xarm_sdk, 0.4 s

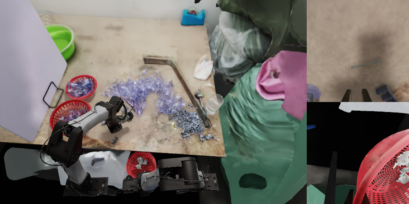R 25 -13 -75, 21 3 -98, 95 24 21, 10. L 292 147 36, 1 -1 -100, -89 -46 0, 15. Camera -81 -49 957, 51 -2 -86, -3 -100 1
right.set_servo_cartesian([25.4, -12.6, -75.4, 167.8, 1.3, 103.8])
right.set_gripper_position(88)
left.set_servo_cartesian([292.3, 147.5, 36.0, -179.9, -0.5, -62.6])
left.set_gripper_position(141)

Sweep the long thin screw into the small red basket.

right.set_servo_cartesian([25.3, -12.8, -75.6, 167.9, 1.3, 103.7])
right.set_gripper_position(15)
left.set_servo_cartesian([286.1, 145.2, 14.9, -180.7, 1.0, -62.7])
left.set_gripper_position(133)
